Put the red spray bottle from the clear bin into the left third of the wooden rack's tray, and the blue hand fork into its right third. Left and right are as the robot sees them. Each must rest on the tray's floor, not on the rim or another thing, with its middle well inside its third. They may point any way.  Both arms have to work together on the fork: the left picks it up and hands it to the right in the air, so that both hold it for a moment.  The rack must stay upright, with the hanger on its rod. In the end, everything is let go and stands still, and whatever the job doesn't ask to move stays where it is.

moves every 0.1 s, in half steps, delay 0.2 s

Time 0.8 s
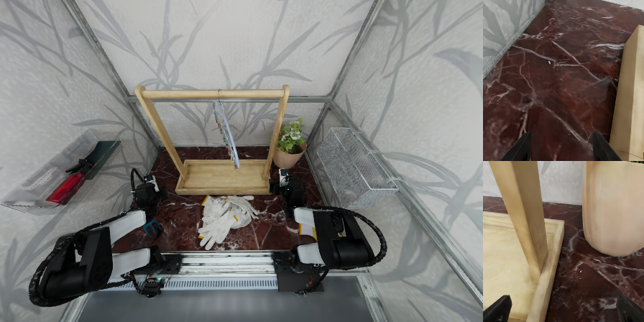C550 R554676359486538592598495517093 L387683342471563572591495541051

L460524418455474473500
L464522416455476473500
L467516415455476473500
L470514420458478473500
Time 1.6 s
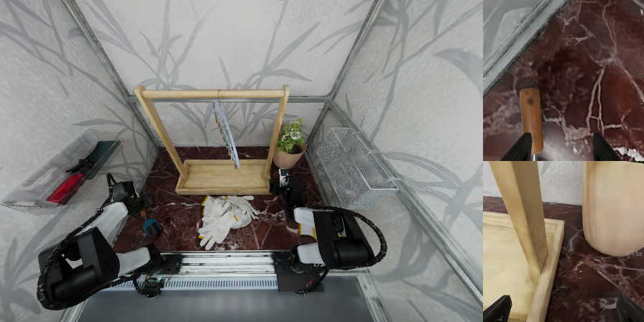C550 R554676359486538592598495517093 L373687323471588538575496566051

L491504464480494486500
L495502472485496490500
L498504479487496491500
L498508482489498492500
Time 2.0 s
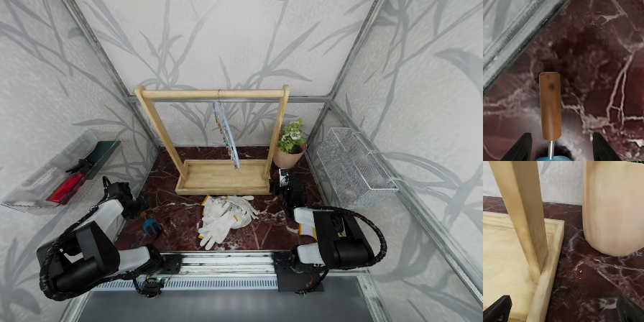C550 R554676359486538592598495517093 L370689317475593527571499570051

L497510483489496492500
L495510482487496494500
L495506487489496495500
L495502489493498495500
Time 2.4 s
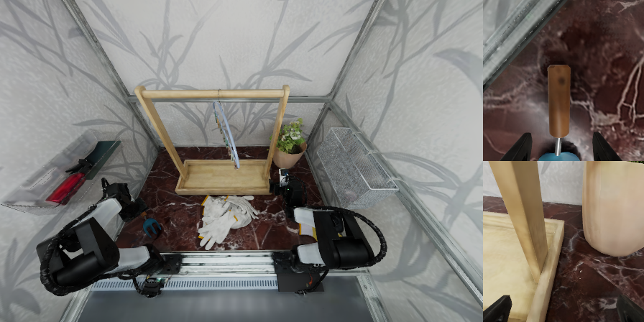C550 R554676359486538592598495517093 L370691315478595522570500572051

L499498492495498497500
L499496494
L501496496
L501496496
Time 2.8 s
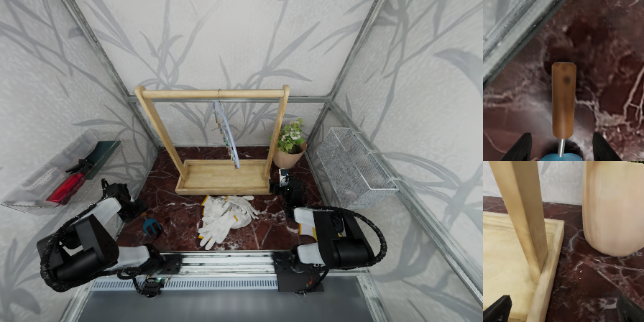C550 R554676359486538592598495517093 L369692314479596520569500573051

L501498496
L501500496
hold
hold
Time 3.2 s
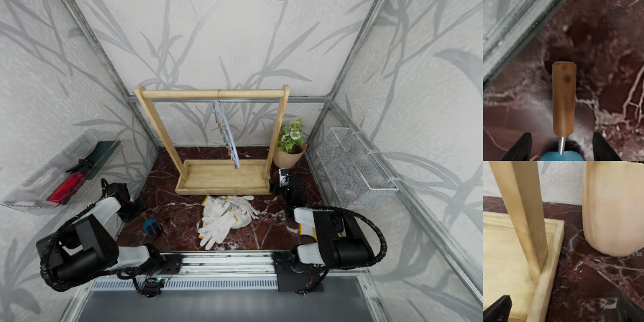C550 R554676359486538592598495517093 L369691314480596519569500573051

hold
hold
L490510510500504500500
L483520517
L479526522502506501500
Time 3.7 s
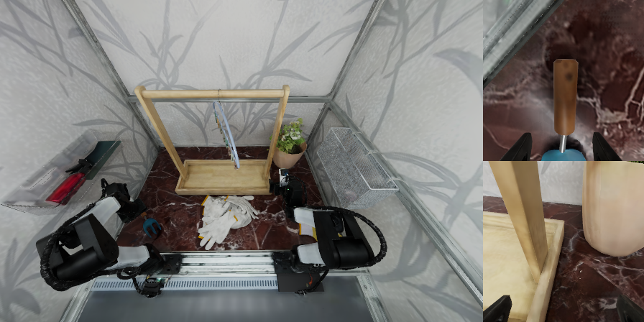C550 R554676359486538592598495517093 L370691313480596518569501572051

L480522525503508502500
L485508521507506505500
L486506520507504505491
L488508516507502505491
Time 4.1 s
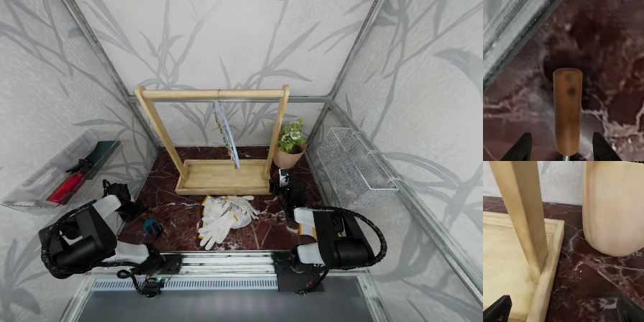C550 R554676359486538592598495517093 L367696315482597516571502570051

L491514513505502503495
L492518511
L493520510
L495520507
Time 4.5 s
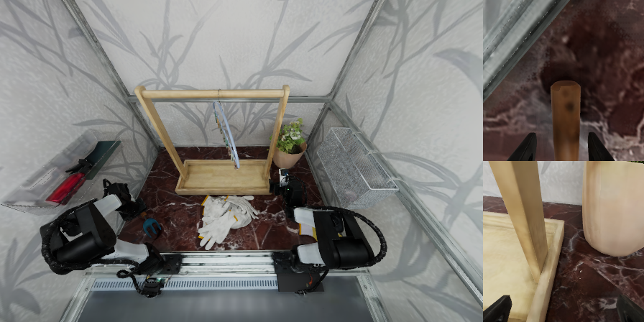C550 R554676359486538592598495517093 L366697317481597517572502570043

L498514503
L502510501
L503508500
L504508498
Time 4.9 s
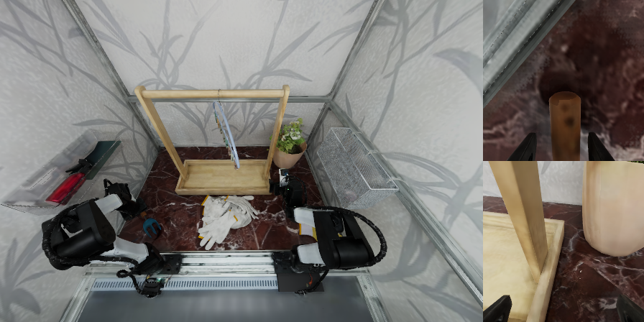C550 R554676359486538592598495517093 L365698318480596518572502570043

L505510496
L506510495
L505508496
L503502500
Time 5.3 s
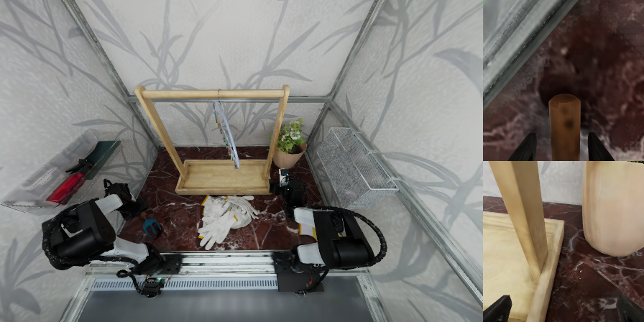C550 R554676359486538592598495517093 L365699318480596519572502570043

hold
hold
hold
L500500500501500498460
L500500500501500498460
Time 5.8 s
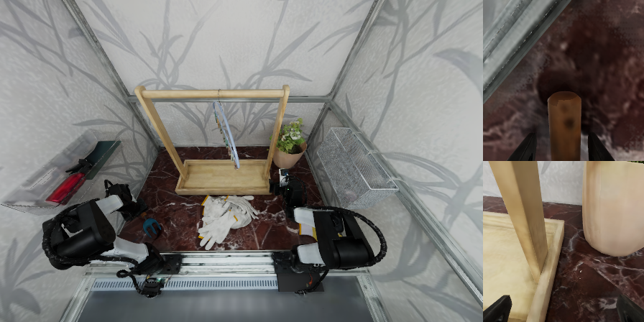C550 R554676359486538592598495517093 L365700318480596519572501570043

L500500500498500499477
L500500500498500499477
L498500499500500500477
R479488485508494496500 L524486500498506489490
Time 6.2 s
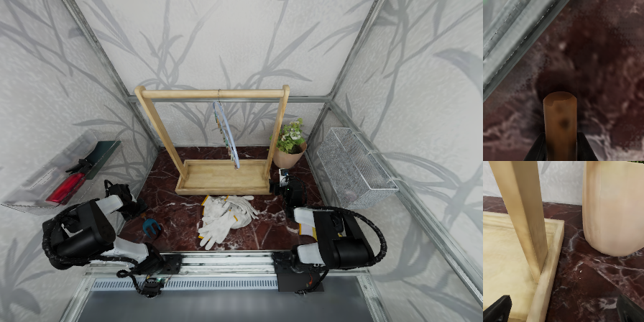C550 R554676359486538592598495517093 L365700318481596519572501570024

R457478470516488492500 L552474502496512478490
R444464461524484490500 L577464505495518469490
R443442467532484489500 L590456512496520468490
R448432473537486489500 L600454511499522467490
R468442487530492492500 L574464506500514476490
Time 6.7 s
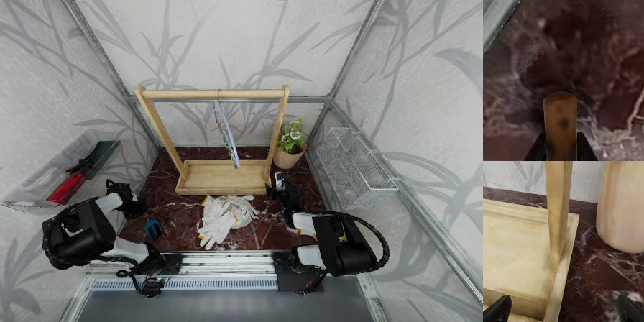C550 R548677353480537591597492524093 L372698318491598516575496566024

R469446485529492491500 L575466501497512476490
R465448483529492491500 L578462504496512475490
R454446472531488490500 L594456510496514470490
R465450480527492492500 L573460507497510476490
